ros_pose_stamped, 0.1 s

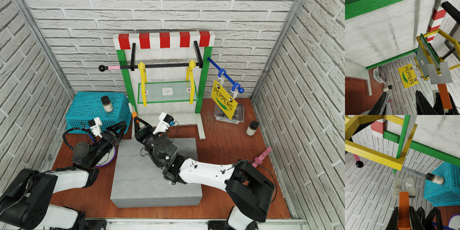R 322 73 319, 83 55 12, 28 -22 -93, 14. L 348 147 250, 77 -60 19, -32 -12 94, 36. Camera -115 -57 903, 62 0 -78, 0 -100 1
right_pose: {position: {x: 0.3222, y: 0.0726, z: 0.3192}, orientation: {x: -0.629, y: 0.210, z: -0.462, w: 0.588}}
right_gripper: {position: 0.0137}
left_pose: {position: {x: 0.3478, y: 0.1473, z: 0.2497}, orientation: {x: 0.608, y: 0.191, z: 0.438, w: 0.634}}
left_gripper: {position: 0.0365}

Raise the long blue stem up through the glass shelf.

right_pose: {position: {x: 0.2969, y: 0.0677, z: 0.3272}, orientation: {x: -0.681, y: 0.155, z: -0.489, w: 0.522}}
right_gripper: {position: 0.0000}
left_pose: {position: {x: 0.3342, y: 0.1517, z: 0.2364}, orientation: {x: 0.642, y: 0.113, z: 0.469, w: 0.596}}
left_gripper: {position: 0.0364}
